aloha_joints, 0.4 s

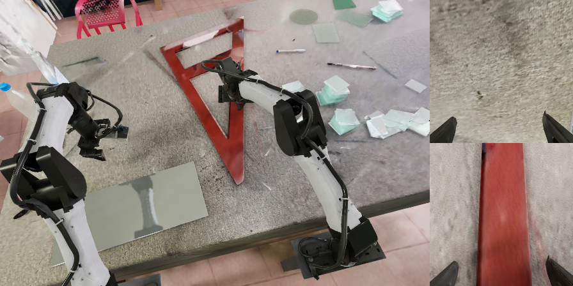R joints 16 150 130 -38 19 27, 614 -175 22, 57 -17 -80, -28 -96 0, 92. L joints 4 142 135 -84 0 104, 475 335 69, -2 1 -100, -99 16 2, 91. Camera -9 -13 700, 53 -4 -85, -21 -97 -9
[0.072, 2.484, 2.360, -1.474, 0.006, 1.807, 0.99, 0.287, 2.625, 2.263, -0.655, 0.340, 0.471, 1.00]

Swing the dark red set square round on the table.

[0.072, 2.484, 2.357, -1.474, 0.006, 1.807, 1.00, 0.287, 2.625, 2.240, -0.644, 0.340, 0.475, 1.00]
